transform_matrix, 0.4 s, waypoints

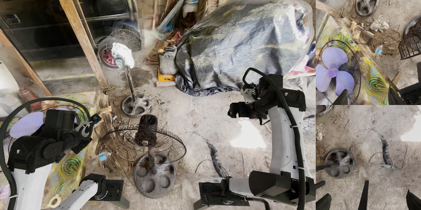R 279 -356 299, 46 1 -89, -2 -100 -2, 92. L 154 331 305, 60 15 -78, -49 -70 -52, 48. Camera -122 0 812, 66 4 -75, 3 -100 -2
right matrix: 0.885 -0.020 0.464 0.279 -0.026 -1.000 0.006 -0.356 0.464 -0.018 -0.886 0.299; gripper: 0.092
left matrix: 0.629 -0.489 0.604 0.154 -0.694 -0.703 0.154 0.331 0.349 -0.516 -0.782 0.305; gripper: 0.048

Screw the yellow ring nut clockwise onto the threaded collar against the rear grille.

right matrix: 0.885 -0.020 0.465 0.279 -0.026 -1.000 0.006 -0.356 0.465 -0.018 -0.885 0.299
left matrix: 0.913 -0.255 0.320 0.112 -0.340 -0.908 0.246 0.396 0.227 -0.333 -0.915 0.237; gripper: 0.056
